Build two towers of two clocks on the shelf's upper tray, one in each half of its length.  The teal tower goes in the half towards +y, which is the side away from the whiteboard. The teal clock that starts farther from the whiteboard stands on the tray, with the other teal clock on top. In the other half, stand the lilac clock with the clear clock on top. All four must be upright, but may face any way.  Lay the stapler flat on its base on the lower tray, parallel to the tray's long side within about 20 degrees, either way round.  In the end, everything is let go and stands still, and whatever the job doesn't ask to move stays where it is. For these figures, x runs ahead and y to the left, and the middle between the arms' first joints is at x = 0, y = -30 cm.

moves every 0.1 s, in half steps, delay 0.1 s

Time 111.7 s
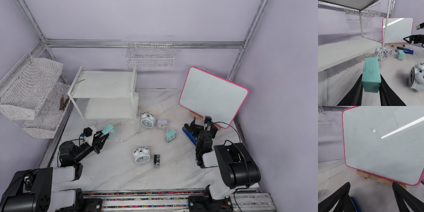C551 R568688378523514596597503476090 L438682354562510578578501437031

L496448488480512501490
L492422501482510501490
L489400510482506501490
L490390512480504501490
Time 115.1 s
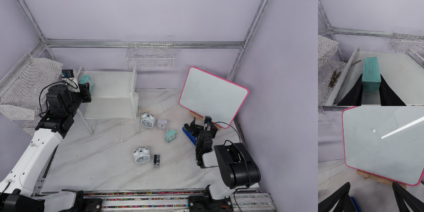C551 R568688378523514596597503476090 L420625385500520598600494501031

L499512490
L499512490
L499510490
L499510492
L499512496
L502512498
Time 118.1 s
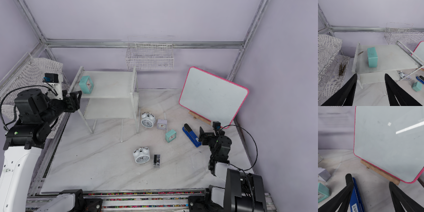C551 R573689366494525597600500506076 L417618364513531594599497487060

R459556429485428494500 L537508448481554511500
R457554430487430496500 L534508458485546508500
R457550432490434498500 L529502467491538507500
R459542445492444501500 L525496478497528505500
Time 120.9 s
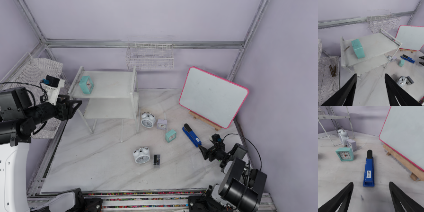C551 R569703352451535580585498553076 L421619355537543582591500459060

R493498497 L498496502
R493498497
R493498497
R493498497
R493500497
R496500499
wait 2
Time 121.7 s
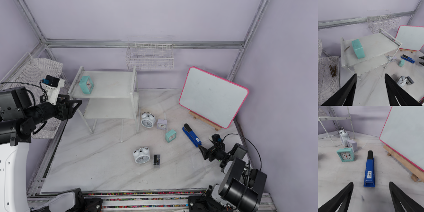C551 R568702352450534580585498553076 L421619355537543583591500459060

R492508501
R487516506498502500500
R482526513498504500500
R483532521498508500500
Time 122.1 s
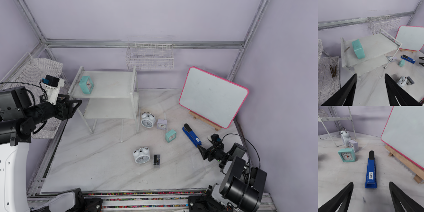C551 R566703352448534579584500555076 L421619355537542583591500459060

R489532534502510498500
R495528545505512493500
R499520551509512493500
R501512550511512490500
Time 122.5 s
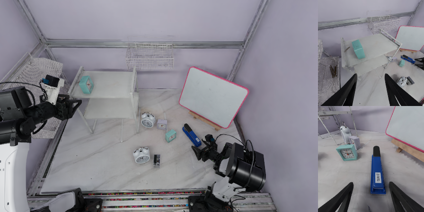C551 R560711355446536576583506556076 L421619355537542583591500459060

R507502545513512490500
R510494541513512492500
R517488534513512492460
R518488526509510493460
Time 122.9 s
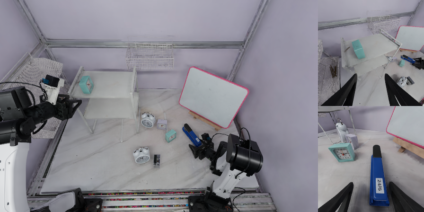C551 R558714359448536577584504555067 L421619355537542583591500459060

R515490520507508493460
R512494514505506495462
R510494513505506495471
R510494511505506495472
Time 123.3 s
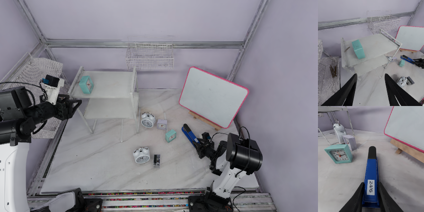C551 R559714360449535579585502553028 L421619355537542583591500459060

R510494511505506495472
R510494511505506495472
R508472515509504495490
R507452517513502494490
R497422523517496493490
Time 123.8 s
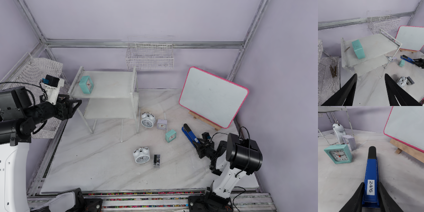C551 R559713360450535579585503553028 L421619355537542583591500459060

R488396530521492493490
R460386542518478495490
R434390546510468499490
R418406545502462500490
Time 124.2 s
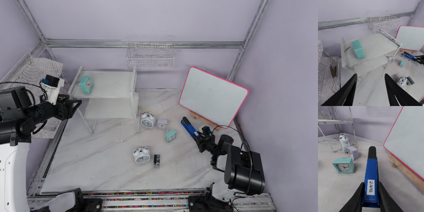C551 R556698365446529579581495558028 L421619355537542583591500459060

R415418537498460500490
R414418531498460498490
R411410529500458498490
R403404531504456497490
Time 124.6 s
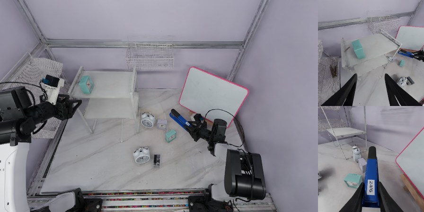C551 R542686372430530565567497574028 L421619355537542583591500459060

R399406529504454497490
R401422529502456498490
R403430527500456498490
R407436524502458500490
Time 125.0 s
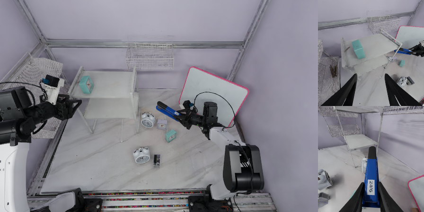C551 R525672378417530547548496587028 L421619355537542583591500459060

R407438524504458499490
R418446518504464501490
R427454515504468501490
R450464505504476501490
